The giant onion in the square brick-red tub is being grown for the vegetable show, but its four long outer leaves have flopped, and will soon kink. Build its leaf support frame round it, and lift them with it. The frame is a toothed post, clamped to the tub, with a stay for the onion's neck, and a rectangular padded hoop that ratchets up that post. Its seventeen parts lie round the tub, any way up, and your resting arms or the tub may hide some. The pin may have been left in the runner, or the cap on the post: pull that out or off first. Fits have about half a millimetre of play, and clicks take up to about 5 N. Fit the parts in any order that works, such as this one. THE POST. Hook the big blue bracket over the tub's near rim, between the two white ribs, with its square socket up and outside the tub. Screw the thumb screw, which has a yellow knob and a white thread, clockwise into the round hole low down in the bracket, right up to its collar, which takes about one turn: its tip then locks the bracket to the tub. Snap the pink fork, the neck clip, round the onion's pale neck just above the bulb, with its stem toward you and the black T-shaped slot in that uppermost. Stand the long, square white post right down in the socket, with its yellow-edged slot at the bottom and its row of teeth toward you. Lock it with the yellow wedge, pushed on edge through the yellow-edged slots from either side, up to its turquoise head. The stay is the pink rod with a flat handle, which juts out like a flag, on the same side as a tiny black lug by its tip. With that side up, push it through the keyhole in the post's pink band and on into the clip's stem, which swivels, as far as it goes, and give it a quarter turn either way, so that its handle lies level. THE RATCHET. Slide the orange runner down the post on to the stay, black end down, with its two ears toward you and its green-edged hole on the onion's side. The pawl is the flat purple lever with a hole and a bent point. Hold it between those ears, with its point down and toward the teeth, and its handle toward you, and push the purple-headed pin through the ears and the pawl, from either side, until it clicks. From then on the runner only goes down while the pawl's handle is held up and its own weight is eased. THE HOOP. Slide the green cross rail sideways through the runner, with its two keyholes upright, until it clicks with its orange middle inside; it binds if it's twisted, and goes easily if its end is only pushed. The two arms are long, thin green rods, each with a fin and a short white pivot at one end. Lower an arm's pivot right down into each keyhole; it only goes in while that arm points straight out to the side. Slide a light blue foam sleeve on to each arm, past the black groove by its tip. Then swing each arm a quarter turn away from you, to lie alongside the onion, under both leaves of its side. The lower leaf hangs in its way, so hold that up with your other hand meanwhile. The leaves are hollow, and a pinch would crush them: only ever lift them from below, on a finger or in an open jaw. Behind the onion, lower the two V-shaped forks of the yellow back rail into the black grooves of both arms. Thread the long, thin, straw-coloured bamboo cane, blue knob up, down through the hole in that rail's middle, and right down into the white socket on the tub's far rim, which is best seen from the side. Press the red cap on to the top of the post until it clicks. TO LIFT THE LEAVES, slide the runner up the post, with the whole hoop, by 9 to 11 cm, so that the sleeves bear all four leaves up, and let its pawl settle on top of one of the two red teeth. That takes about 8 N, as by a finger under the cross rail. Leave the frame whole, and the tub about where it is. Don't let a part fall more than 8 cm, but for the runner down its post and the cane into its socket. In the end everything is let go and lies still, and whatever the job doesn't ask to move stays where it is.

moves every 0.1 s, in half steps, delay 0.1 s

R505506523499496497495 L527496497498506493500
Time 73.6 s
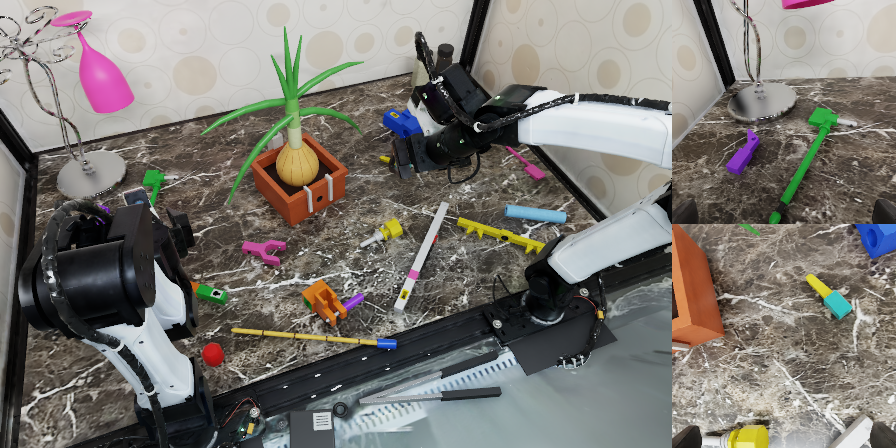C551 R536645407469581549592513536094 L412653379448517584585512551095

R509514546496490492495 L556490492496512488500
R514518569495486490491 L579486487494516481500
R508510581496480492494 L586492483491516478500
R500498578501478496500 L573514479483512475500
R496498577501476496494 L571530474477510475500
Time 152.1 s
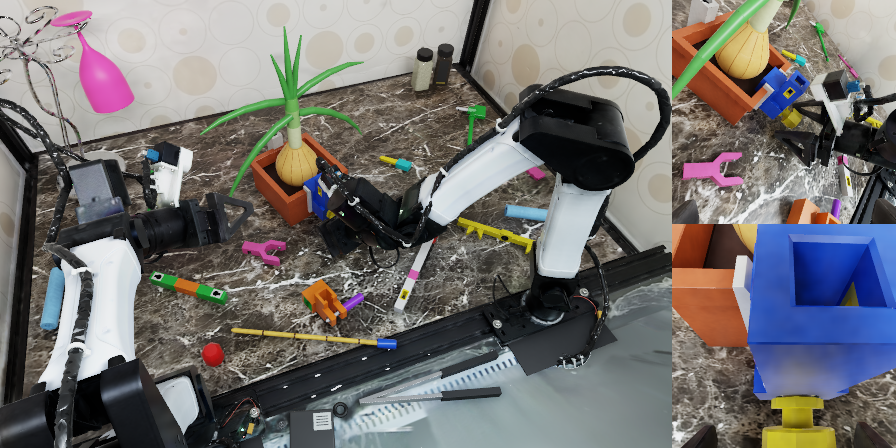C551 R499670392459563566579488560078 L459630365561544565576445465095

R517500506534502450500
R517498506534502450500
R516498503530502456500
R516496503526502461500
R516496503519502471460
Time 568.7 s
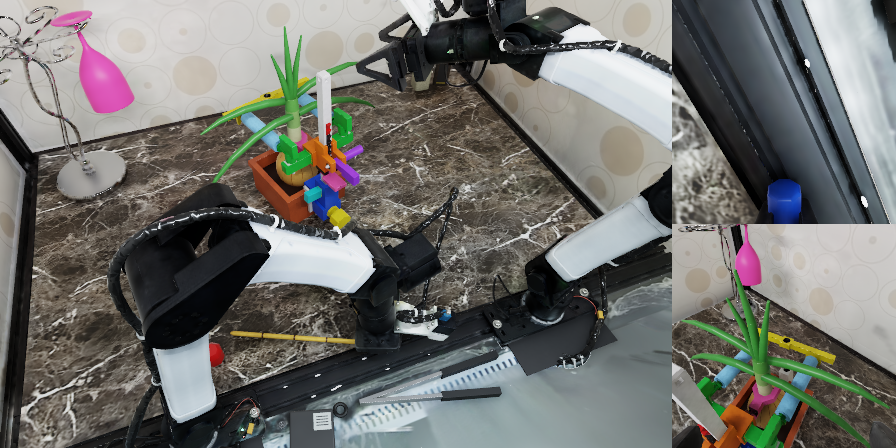C551 R513592415415534539542500591094 L520677331518598497490499400014

L497500501501500503487
L497502501501500503487
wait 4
L497474503
L496448505502498501490
L489408519500492494490
L480374533498486487490
L472370537498484480490
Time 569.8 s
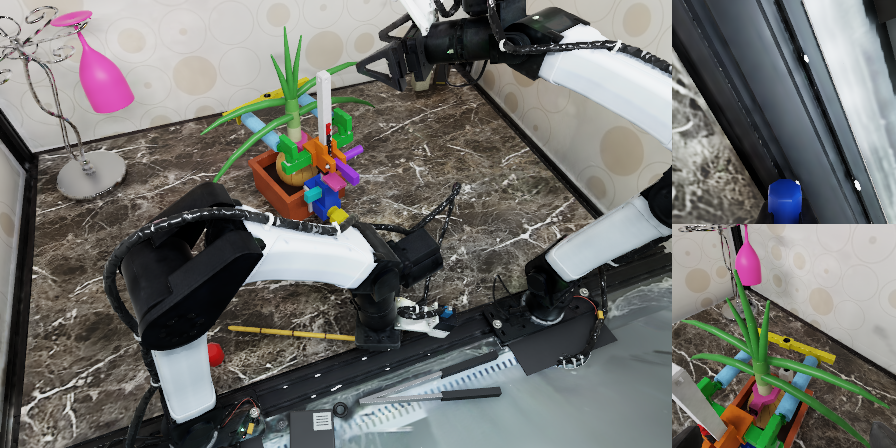C551 R513592415415534539542500591094 L519670333518598498493499400014

L466384531498486482490
L461408516495490485490
L463416510494492487490
L452398517495488479490
L442374522497482471490
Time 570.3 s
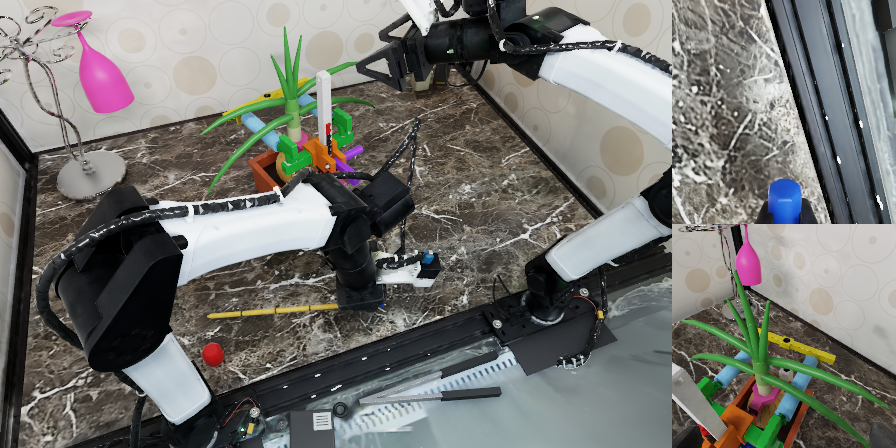C551 R513592415415534539542500591094 L512654340527596499506498400014

L430360514502480465490
L423356501504480463490
L425362491507480462490
L429364490507478462490
L442370501509478461490
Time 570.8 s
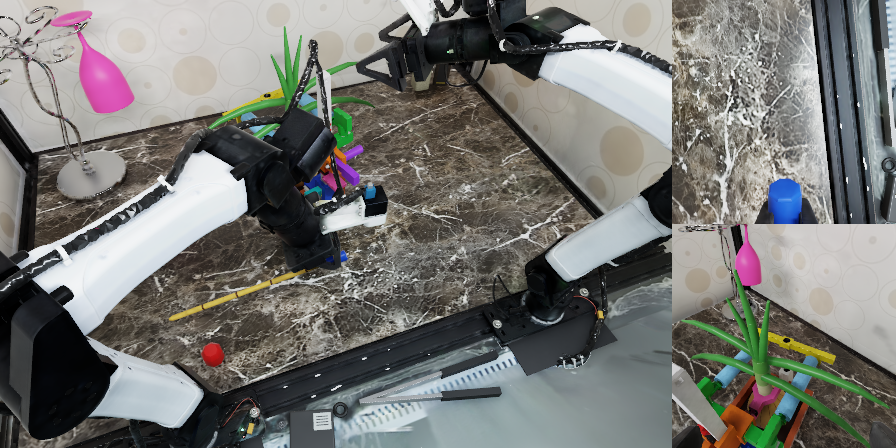C551 R513592415415534539542500591094 L496630345545589511527499404014

L452374509510478459490
L465380522511480457490
L472384531513480458490
L484382545515480457490
L492382559518480455490
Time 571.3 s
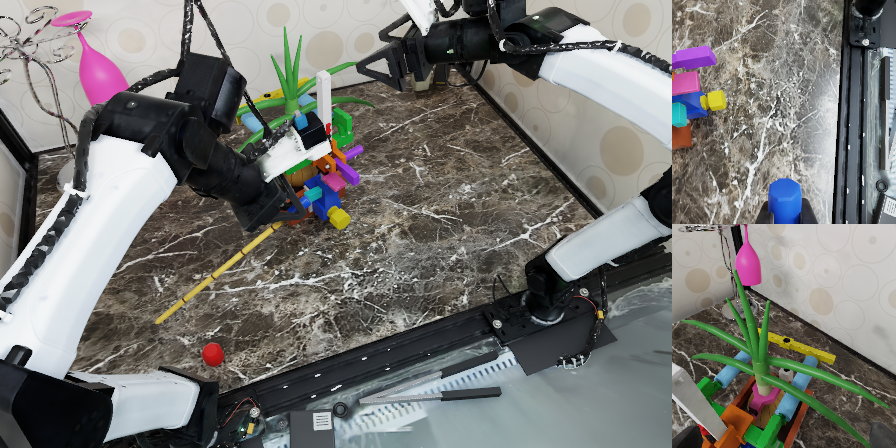C551 R513592415415534539542500591094 L486609353559575529547497412014

L495384576518478455490
L493384593520478454490
L484378600523480453490
L475370601527480454490
L460366596530484456490
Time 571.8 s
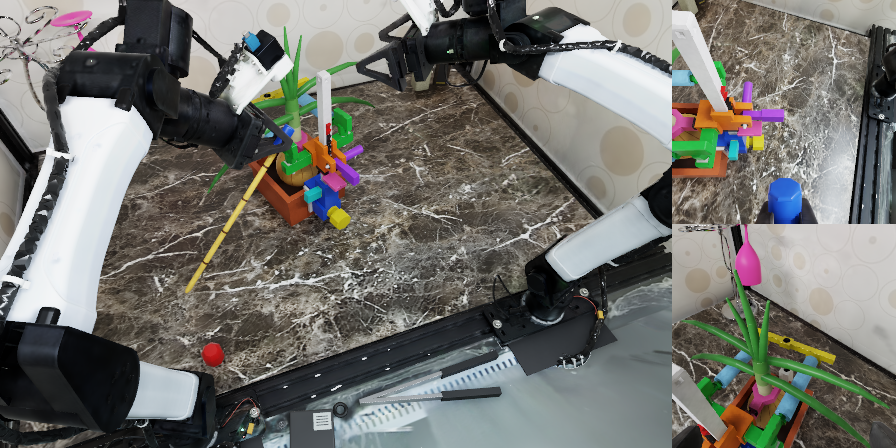C551 R513592415415534539542500591094 L481594372568558545562489422014

L451362587532486458490
L437364578533488461490
L429364571534490463490
L438382550531496471490
L448398533529500478490
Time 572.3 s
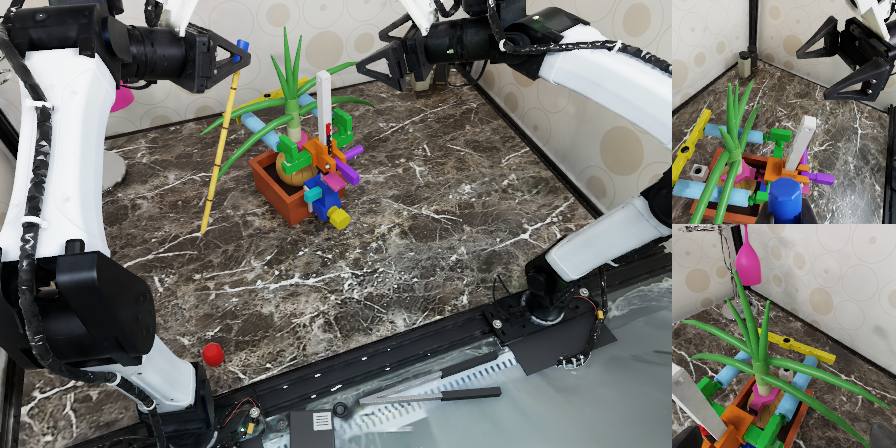C551 R513592415415534539542500591094 L464574392570534563571483431014

L459410520527504482490
L459416515526504486490
L449416514526502486490
L440416515527502488490
L436416514527502490490
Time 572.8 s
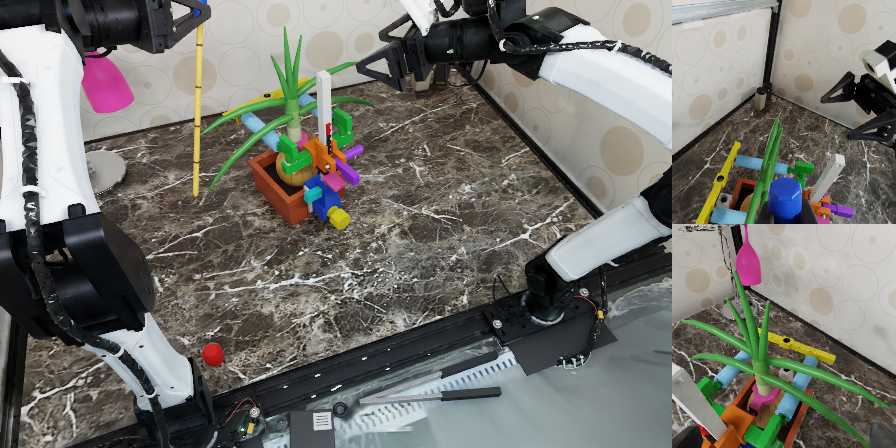C551 R513592415415534539542500591094 L454565398570523568571482432014

L461432503523504493490
L463434508525504496490
L461434514525502496490
L464440513524502498490
L466446524524500498490
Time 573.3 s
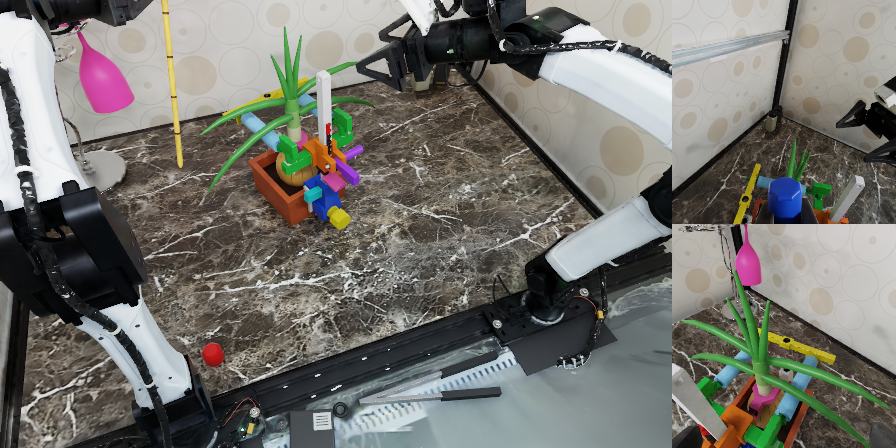C551 R513592415415534539542500591094 L443558403569513571572484433014

L474444531525500500490
L484442547529500502490
L492442561531498502490
L516454565529496502490
L536460566529494502490
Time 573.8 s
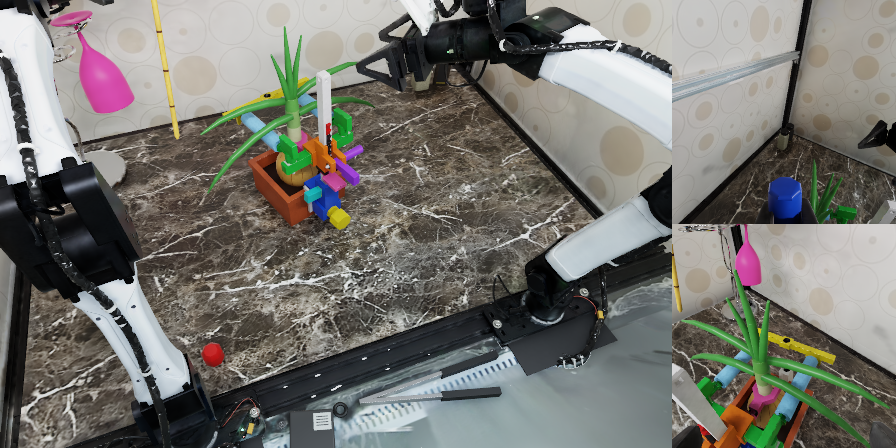C551 R513592415415534539542500591094 L439555415569505572572486432014

L549460566529494502490
L533460545525492502490
L527466543523490500490
L530466540523490500490
L541464542526490498490
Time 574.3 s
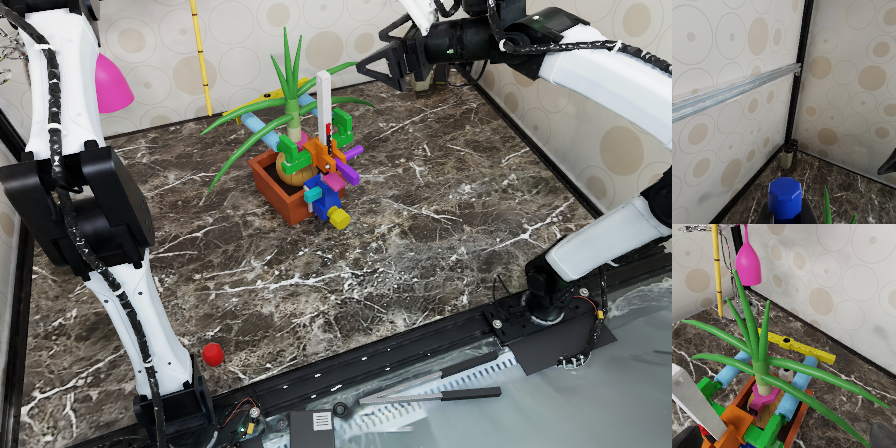C551 R513592415415534539542500591094 L449555427569499573572490432014

L549470547524492498490
L549474549523490495490
L541476546523490493490
L530468536523490493490
L521470524523490495490
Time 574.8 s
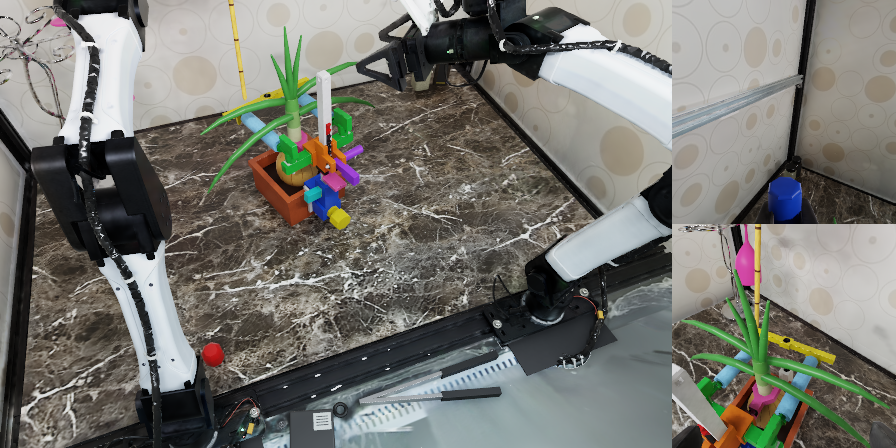C551 R513592415415534539542500591094 L462557437568492573573492432014

L515476518521490495490
L514482513520492496490
L510482508518494498490
L503482503516494497490
L496484499515494499490
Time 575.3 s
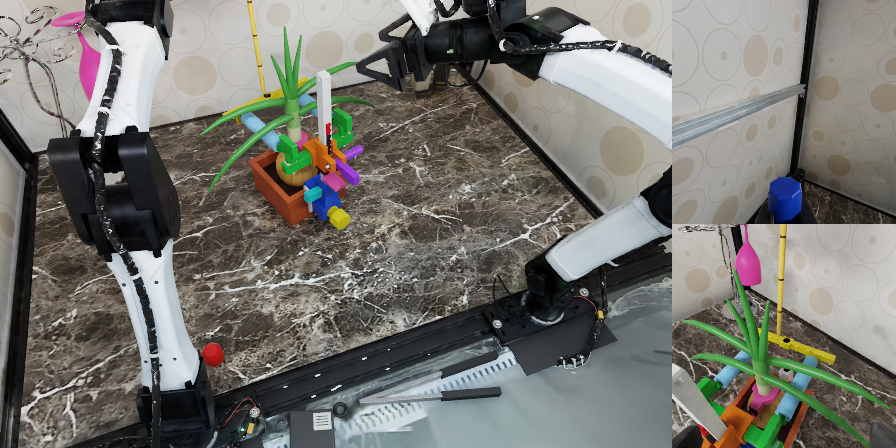C551 R513592415415534539542500591094 L465559440566488574574493433014

L494490498513494500490
L496486492513496500490
L498478487516496501490
L499476485516496501490
L500472483514496503490
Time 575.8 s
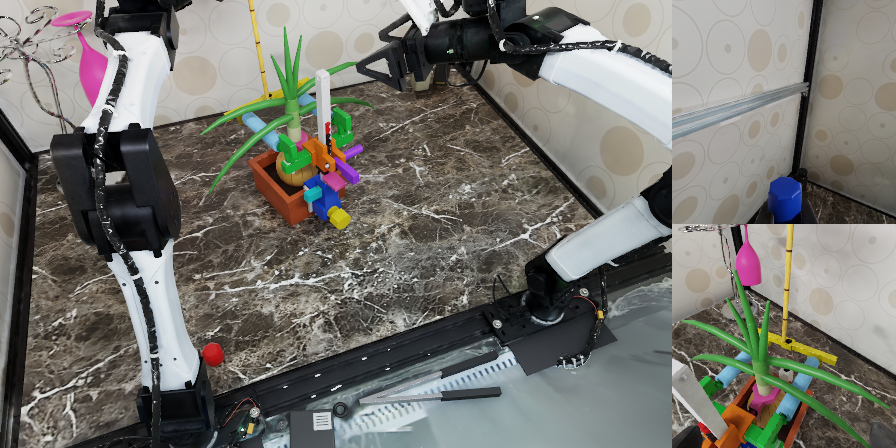C551 R513592415415534539542500591094 L465563442566487574574492433014

L499470485512496502490
L499470485510496501490
L499470485510496501490
L499470485510496501490
L499470485509496503490
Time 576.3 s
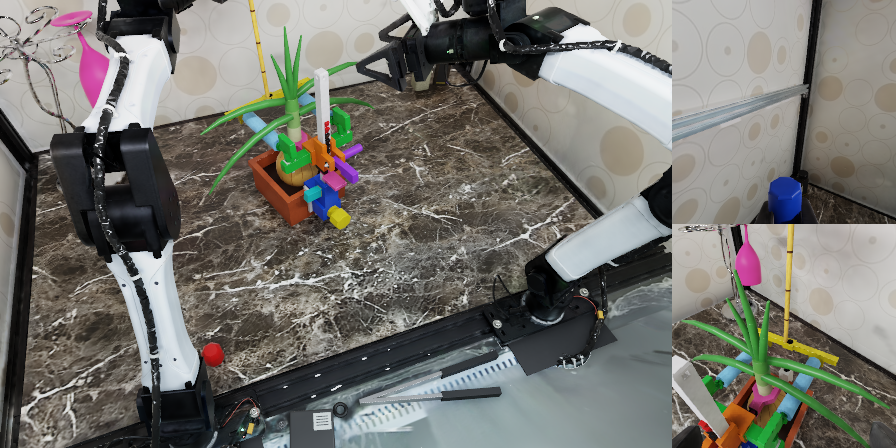C551 R513592415415534539542500591094 L465563441565486574574492433014

L499472485509498503490
L501472485509498503490
L501474485508498503490
L500476487508500501490
L501484492
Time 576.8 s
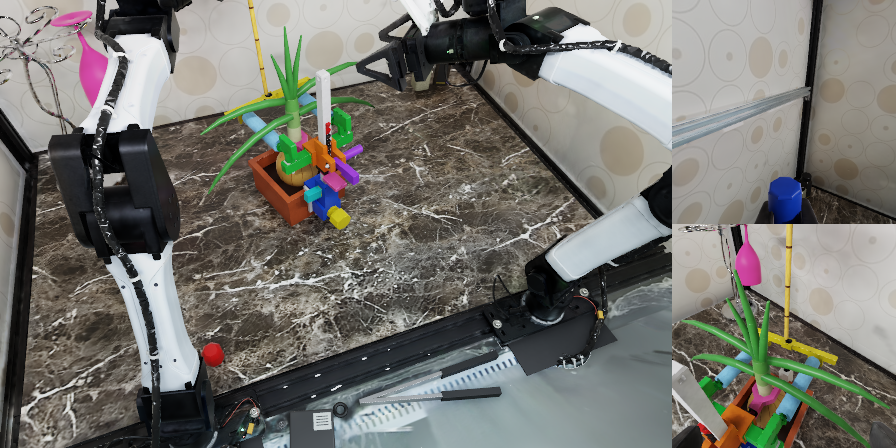C551 R513592415415534539542500591094 L465560440564484575575495434014

L501494498
hold
hold
L499504502
L499504502
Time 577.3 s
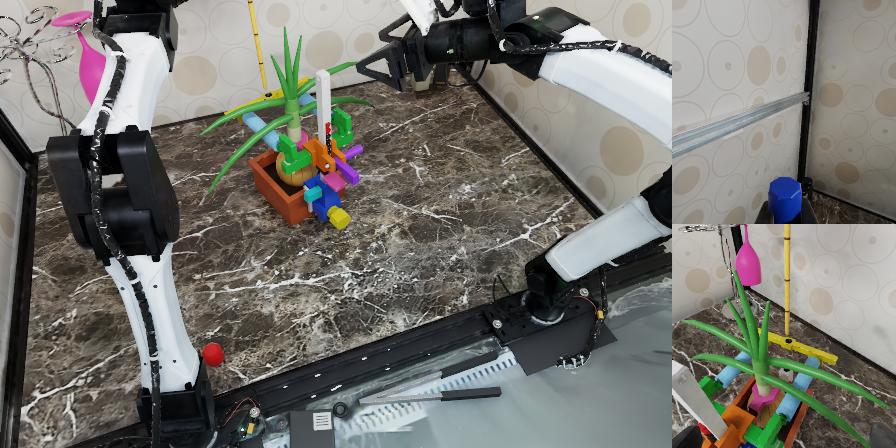C551 R513592415415534539542500591094 L465559439565483574575497434014

L499506504
L499506504
L499506504
L499506504
L499506504
L499506502
L501506503
L501506504
L501506504
L502510507497500501490
L505514510
L508518513496500501490
L508518513
L508522513
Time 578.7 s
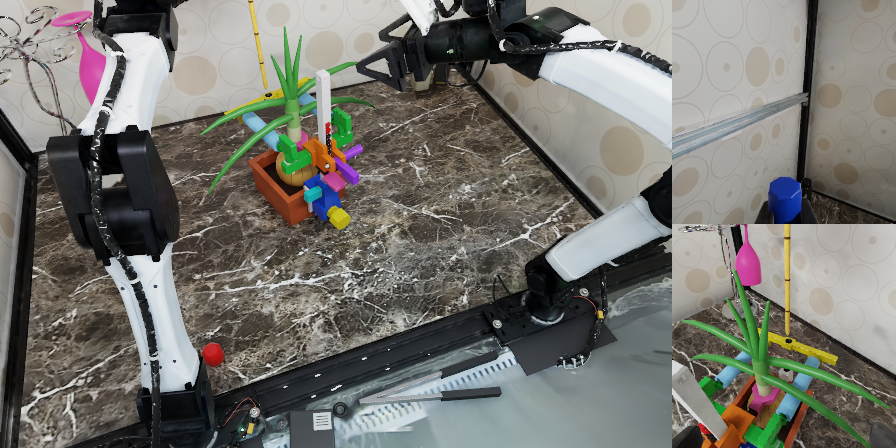C551 R513592415415534539542500591094 L465559439565483574575497433014

L507526511
L503524510
L503528510
L504522506
L502516505
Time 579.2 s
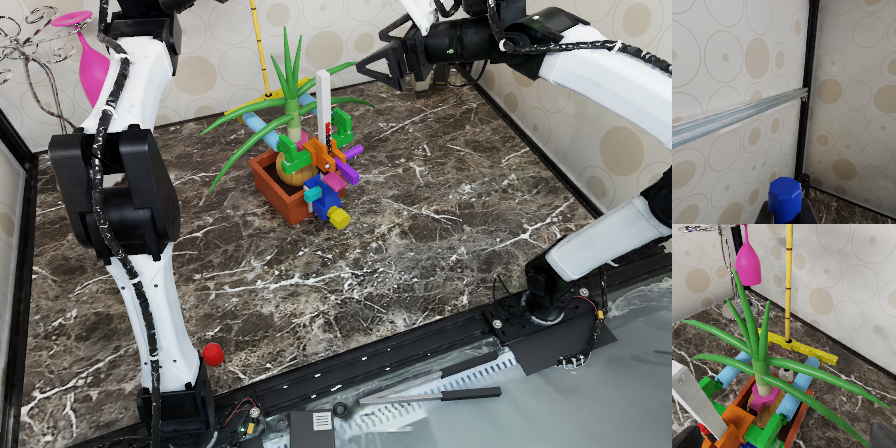C551 R513592415415534539542500591094 L465563440565484574574495433014

L503514503
L504512501
L504516499
L504514499
L505510498
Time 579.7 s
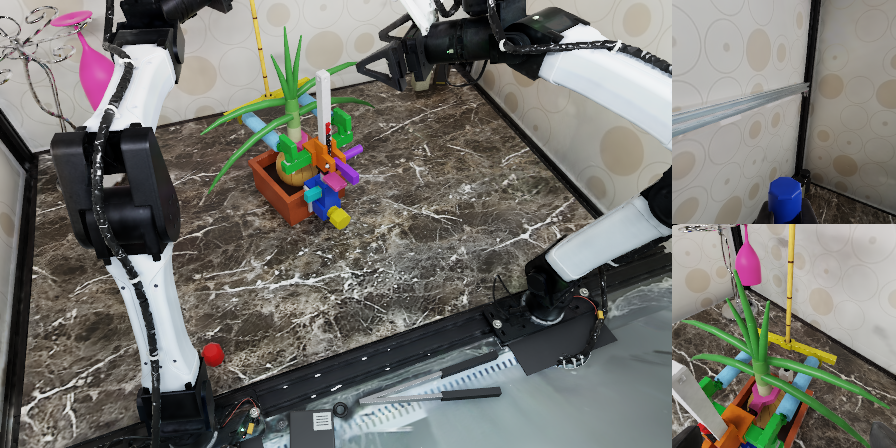C551 R513592415415534539542500591094 L465568441565485574574494434014

L506504496
L505504493
L505502491
L505498491506498502490
L506492487508498503490
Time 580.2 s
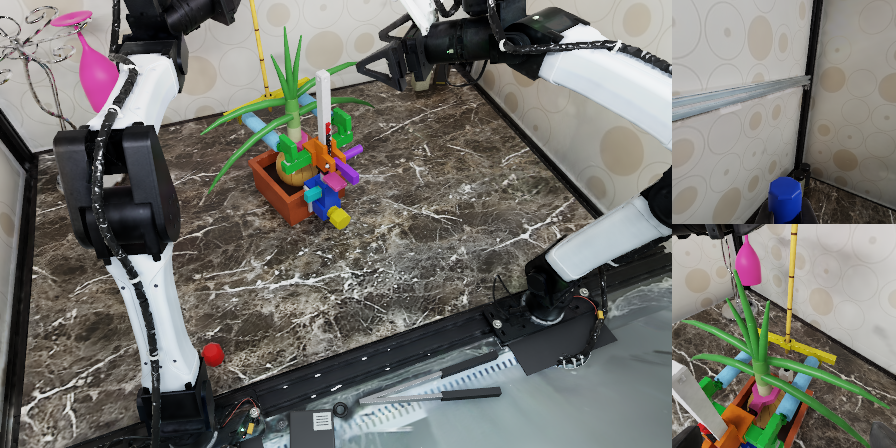C551 R513592415415534539542500591094 L465573442565487575574492434014

L505490487508498503490
L505490487508498503490
L505488485509498503490
L504486482509498503490
L504484482509498503490
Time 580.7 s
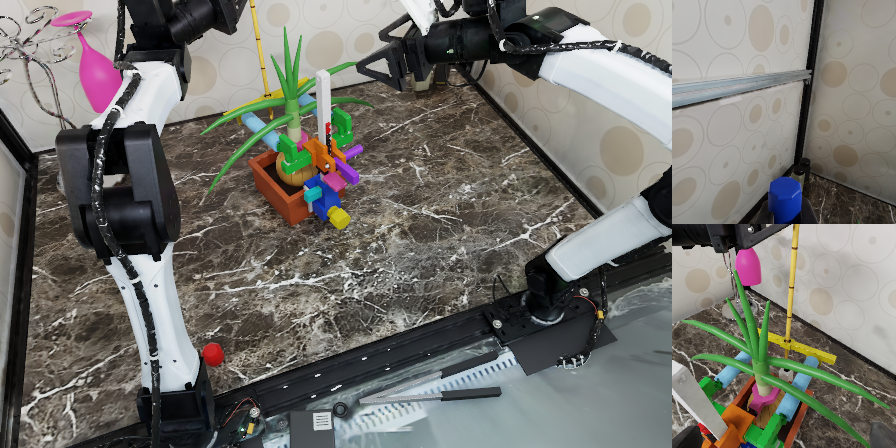C551 R513592415415534539542500591094 L465577443565488575574491434014

L505480480512498502490
L505478480512498502490
L505476480512498502490
L503476480512498502490
L500476481512498502490
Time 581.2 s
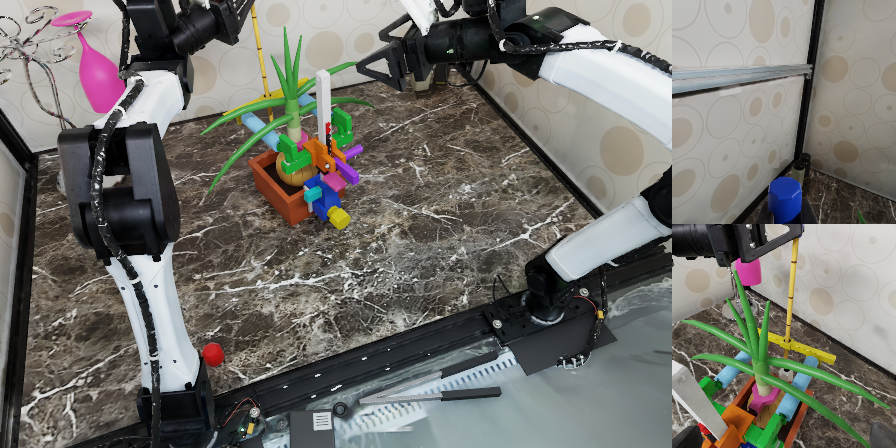C551 R513592415415534539542500591094 L465581442565488575574491434014

L500476481512498502490
L500476481512498502490
L500480481512498502490
L500478481509498503490
L500478481509498503490
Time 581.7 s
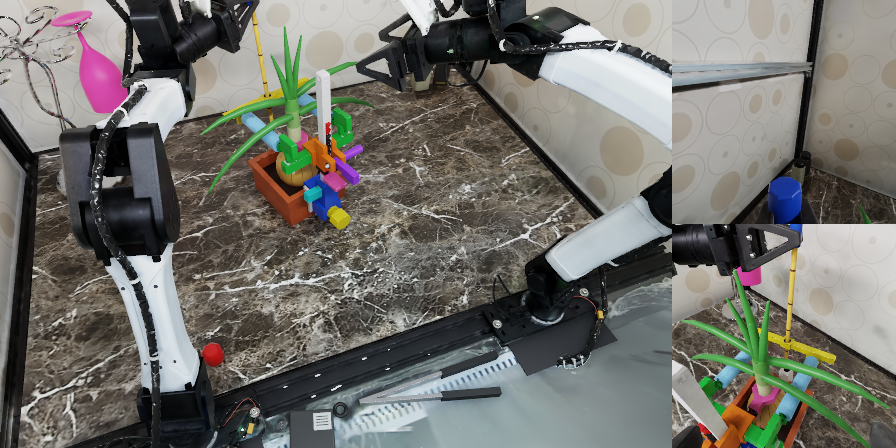C551 R513592415415534539542500591094 L465584442565488575574491434014

L500476481512498502490
L500478481512498502490
L500482483509498503490
L500482483509498503490
L500480483509498503490
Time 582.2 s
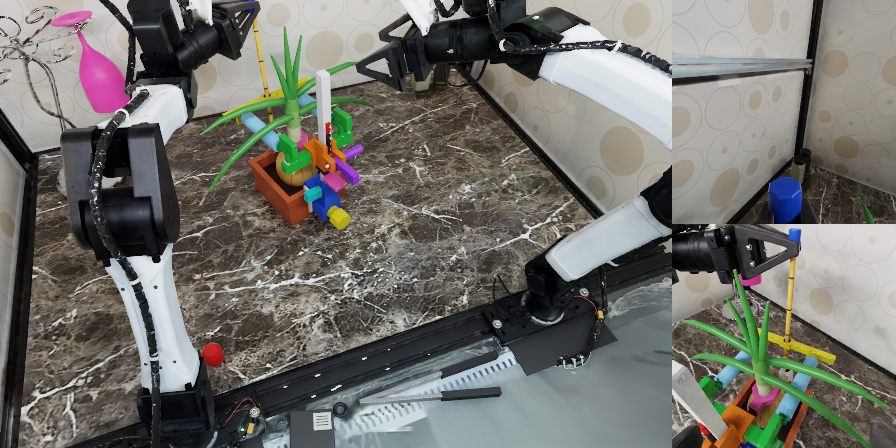C551 R513592415415534539542500591094 L465587442565487575574492434014

L501484484509498503490
L501486485509498503490
L501488485508498503490
L500490487508498503490
L500494487508498503490
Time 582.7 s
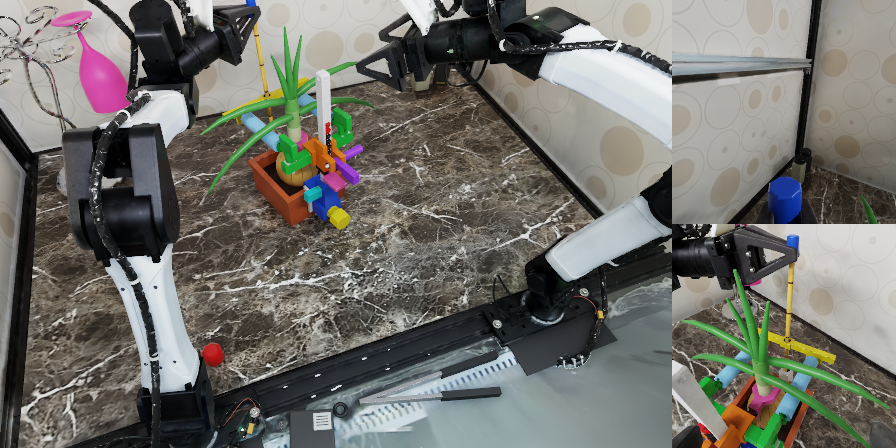C551 R513592415415534539542500591094 L465588441565486574574493434014

L500494487506498502490
L500498489
L500498489
L501500492
L500500500500500500490
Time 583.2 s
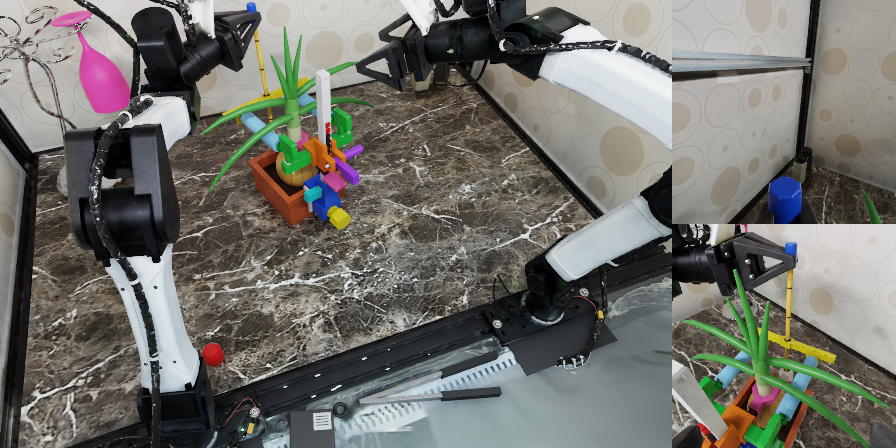C551 R513592415415534539542500591094 L465591440565485574574494434014

L500500500
hold
hold
R490516480499500497494 L498498499500500500514
R483530458495498496494 L496500501500498500514
R476546436492496493491 L485502488500500500512
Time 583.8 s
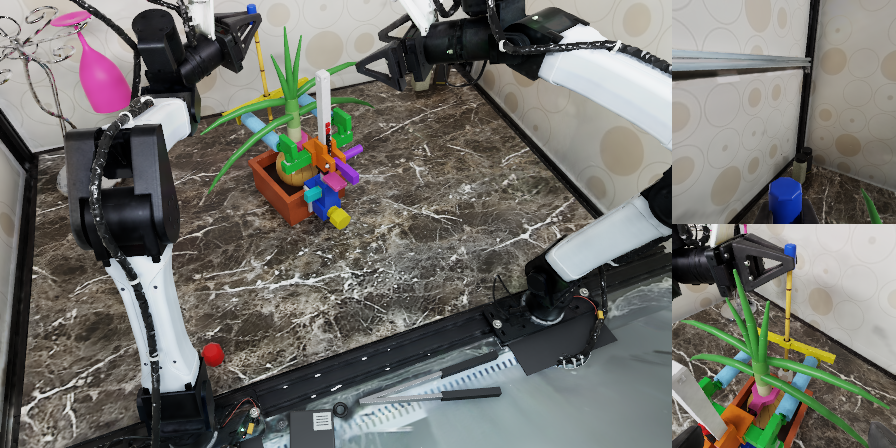C551 R511595411414536538540500592088 L465591440565485574574494433026

R477550426490496492494 L477506475
R481544432492498493500 L471506467
R481546434492500493493 L470492453501500498512
R480550436494502494493 L474472442505500498512
R479552433494502494500 L481462434506502496506
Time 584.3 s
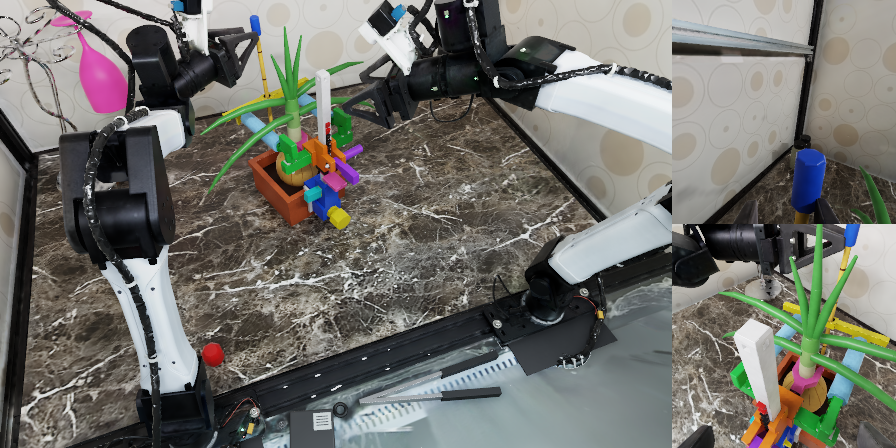C551 R506603397414542531535501594078 L461597436565489575574489434038

R489534458495504496500 L490462450508502496500
R490530461497504497493 L498466446503502492512
R488532456497504497493 L503474437498504487512
R480546436496500494500 L505478424493504483506
R488534456 L503470442498502487500
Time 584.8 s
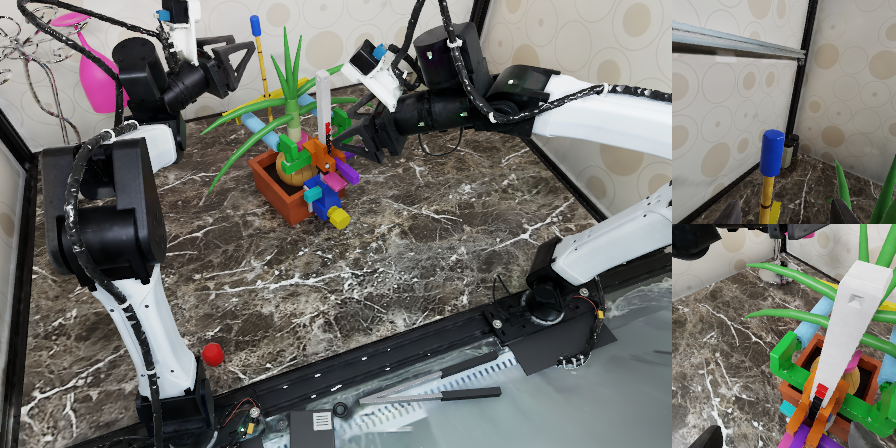C551 R500612384416547526531502595071 L461596424566487574572481433050

R489532460497504497493 L503466437499502485511
R486534455499506497493 L503472429494504481511
R478546435498502495500 L507480413489506477506
R487536457 L503474436493504483500
R487536466499506497494 L505472438495504483512
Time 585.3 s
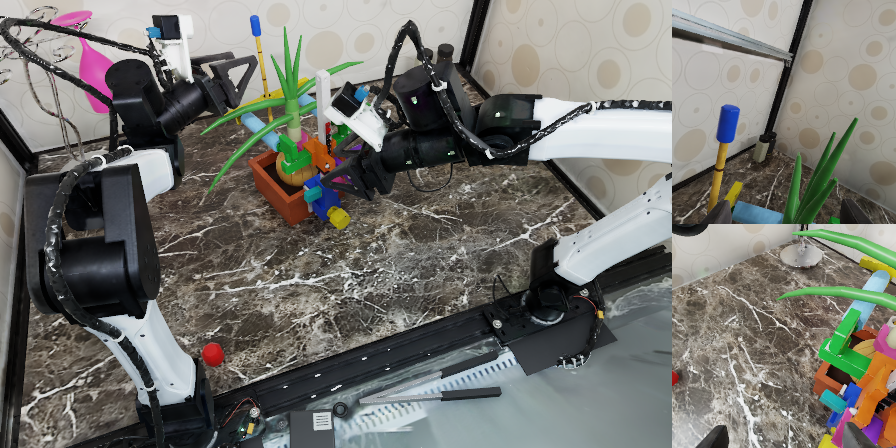C551 R497618373417550524528501596065 L463594412566485573567469433060

R482544460499506496494 L505480436492504480512
R475558438500500494500 L505490424487504476506
R483548458500502494500 L503484444493502483500
R485544465501504496500 L503478450493502483512
R480542461 L504484453491504482512
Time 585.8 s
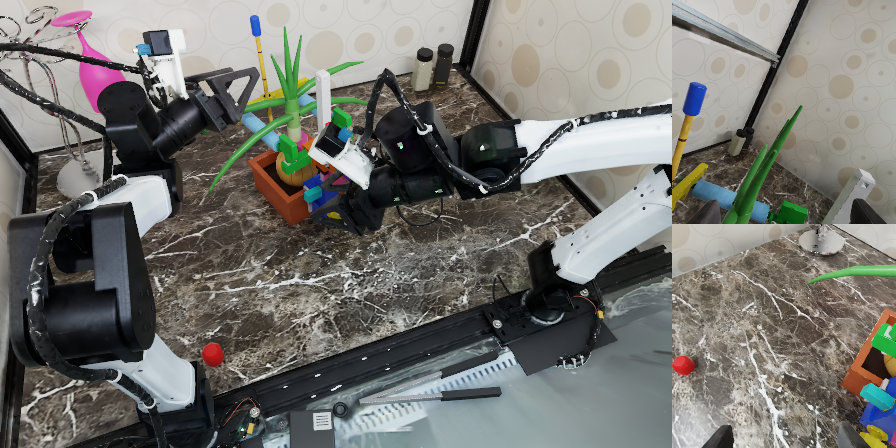C551 R493625364418552523527499596060 L465592402567482572561458433077

R472554440501502498500 L506494445486504478507
R482546460 L506490460493502485500
R482544466501506498500 L506488460491504482512
R476542464502506501500 L507490460488504479511
R468554446 L508498452484506473506
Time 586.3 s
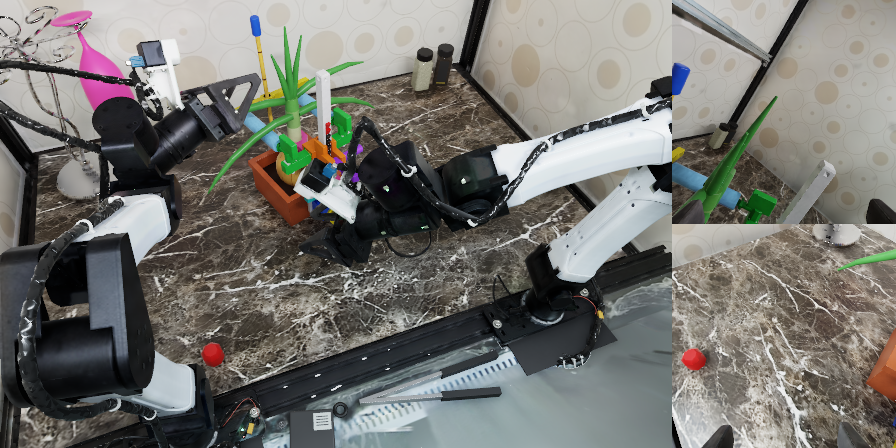C551 R488632354418552522525498597060 L466593394567481572553444436094

R479546463 L506492464490502480500
R479544469500504500500 L504490472491502478500
R471542467 L504494476487502476500
R463554453501502503500 L507498473484504473500
R458564449 L509498475483504471500
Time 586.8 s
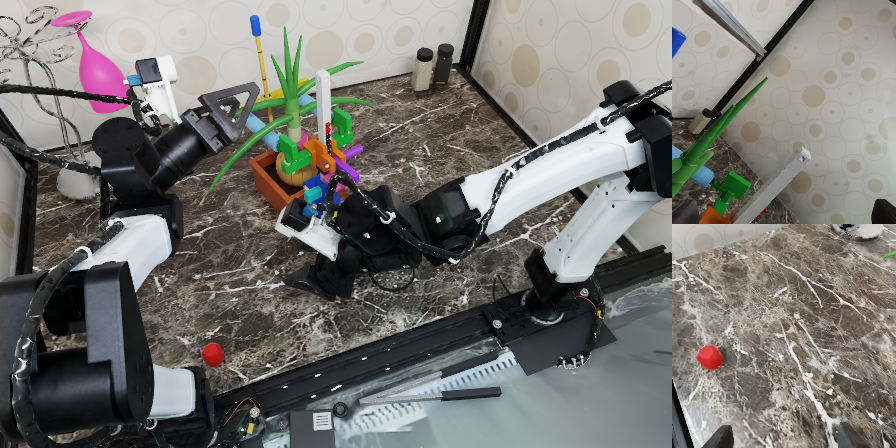C551 R481645343419555521522495598060 L468594387566479572541430442094

R454554454498504506500 L507496479483504469500
R449546457497504509500 L508498484483504469500
R444536455495504513500 L505498485483504469500
R440534454495504513500 L506496483484504467500
R441534456495504513500 L506494483484504467500
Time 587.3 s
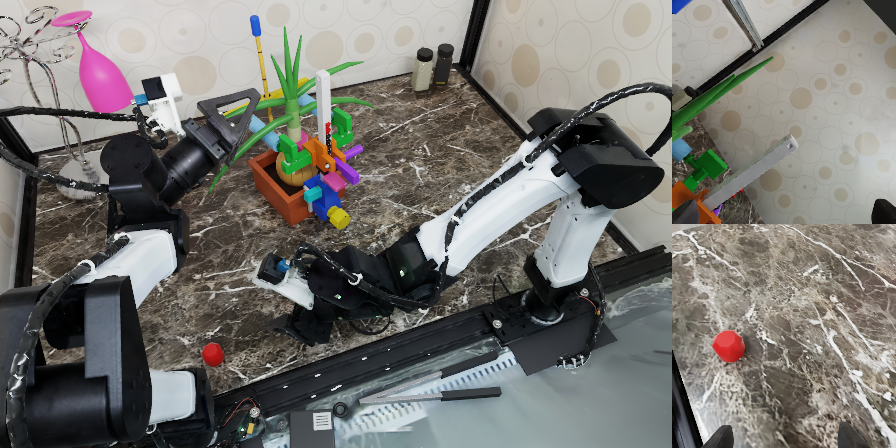C551 R472658333418555519520496598060 L470597384566477572524416452094

R442536459496504511500 L506496483482504466500
R450536461496504511500 L506494483482504466500
R458528468497504509500 L505494485485502469500
R466524471497504509500 L505496485484502467500
R472518477497504508500 L503496486485502469500
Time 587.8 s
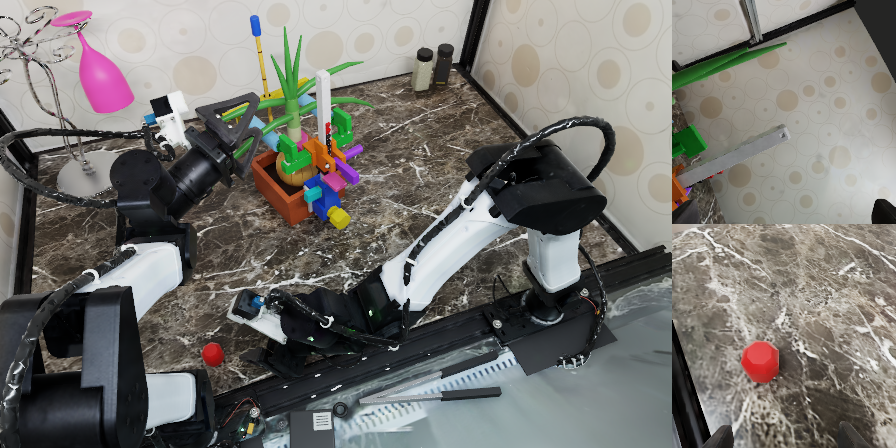C551 R464666327417552518520497598060 L472598382564475572507408462094

R475516481498504506500 L503496486485502469500
R484514486497504503500 L500492489491500478500
R492508493 L503494486490502475500
R498506495 L503496486486502472500
R499506496 L503498486486502472500
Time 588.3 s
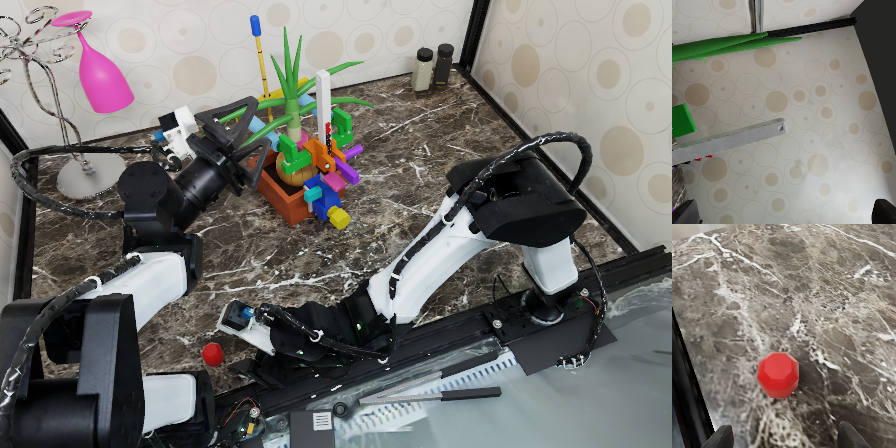C551 R460667324416551518520499598060 L474600380563473573491404473094

R499506496 L503496486486502472500
R501506496 L503496486485502469500
R501506496 L502494488490502475500
R501506498 L500494489491500478500
R500506500 L499494491493500478500
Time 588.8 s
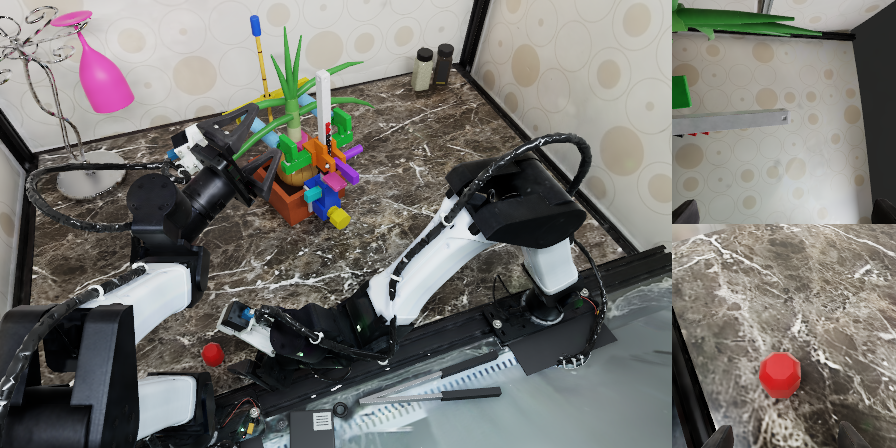C551 R460668324416550519521499598060 L475602379561472574476404484094

L499492491495500483500
L496490492500498489500
L496488494502496494500
L496490494503496497500
L496492494
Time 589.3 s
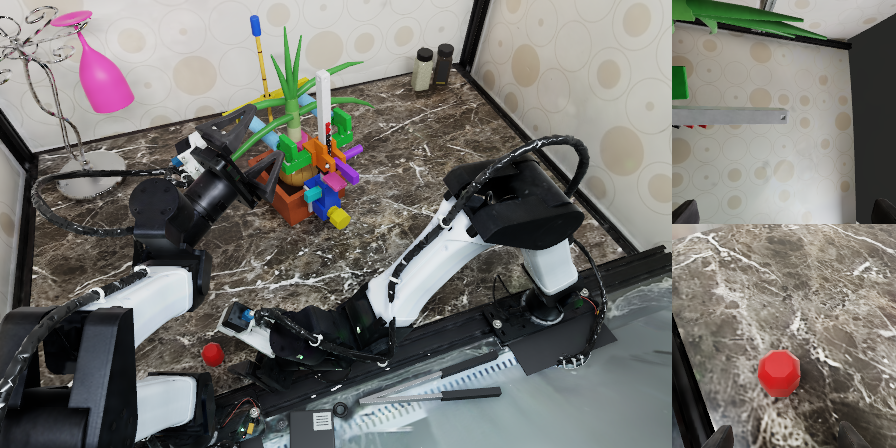C551 R460668324416550519522499598060 L475601378560471575470405487094

L498494495
L497494497
L499496497
hold
hold
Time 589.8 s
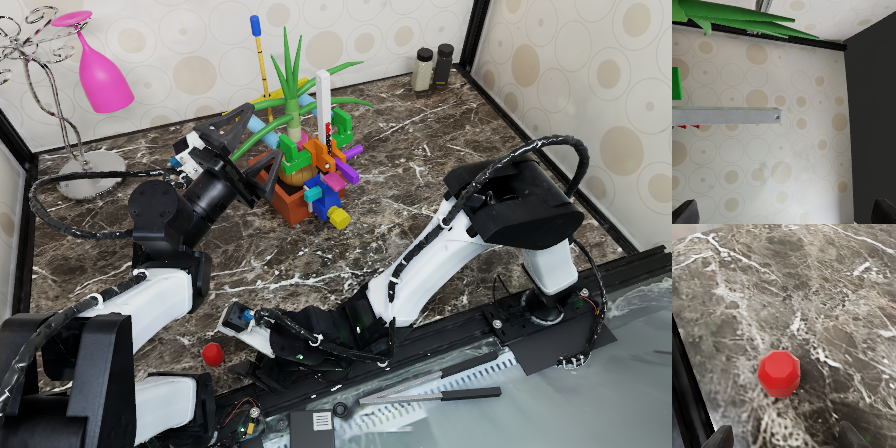C551 R460668324416550519522499598060 L475601378559470575469406486094

hold
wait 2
R483508500
R463516502499498502500
R453522507
R458524511
